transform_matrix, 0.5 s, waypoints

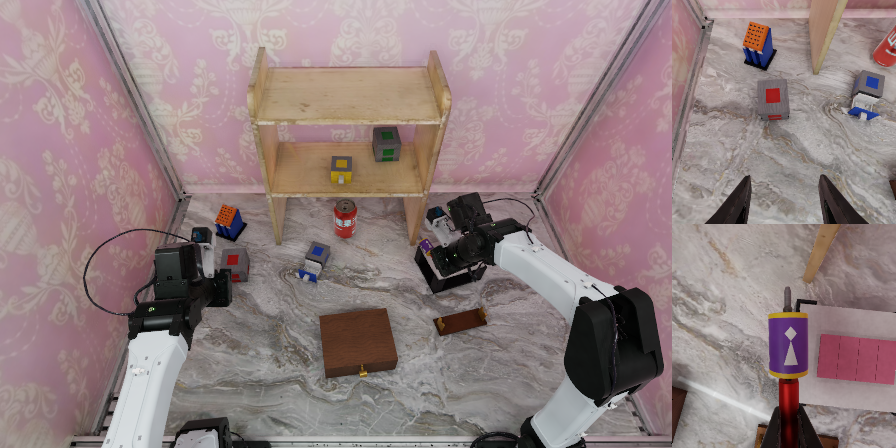R 389 -173 127, 38 18 -91, 41 -91 -1, 12. L 298 323 203, 71 0 -70, 0 -100 0, 50. Camera -119 70 883, 64 1 -77, 0 -100 -1
right matrix: 0.826 0.414 0.383 0.389 0.373 -0.910 0.181 -0.173 0.424 -0.006 -0.906 0.127; gripper: 0.012
left matrix: 0.701 -0.005 0.713 0.298 -0.004 -1.000 -0.003 0.323 0.713 0.000 -0.701 0.203; gripper: 0.050

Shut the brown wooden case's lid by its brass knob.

right matrix: 0.869 0.310 0.386 0.391 0.285 -0.951 0.123 -0.206 0.405 0.004 -0.914 0.117; gripper: 0.000
left matrix: 0.702 -0.006 0.712 0.298 -0.005 -1.000 -0.004 0.323 0.712 -0.001 -0.702 0.203
